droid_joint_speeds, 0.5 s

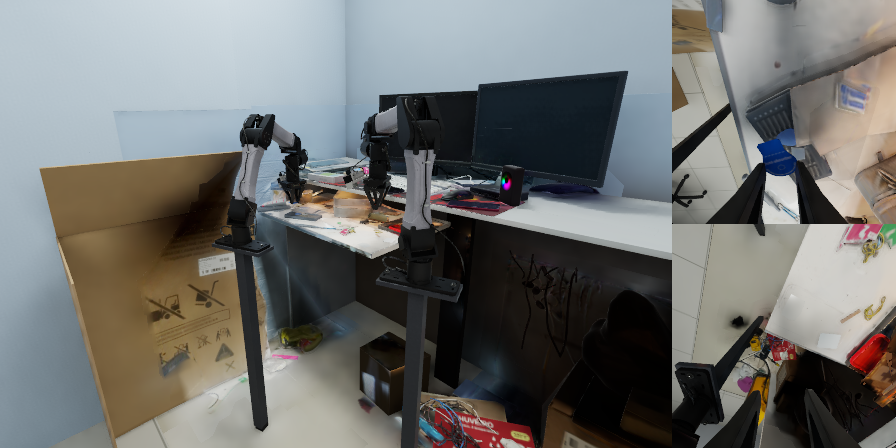R joints 44 91 81 -78 0 -51, 199 -106 158, -1 2 -100, 100 10 0, 42. L joints 7 116 93 -65 1 -61, 388 360 78, 3 0 -100, 93 -38 2, 28. Camera -828 -527 450, 83 46 -31, 48 -88 -2

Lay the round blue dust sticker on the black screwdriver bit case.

[0.00, 0.00, 0.00, 0.00, 0.00, 0.00, 0.54, 0.06, 0.09, 0.02, 0.06, 0.01, 0.00, 0.74]
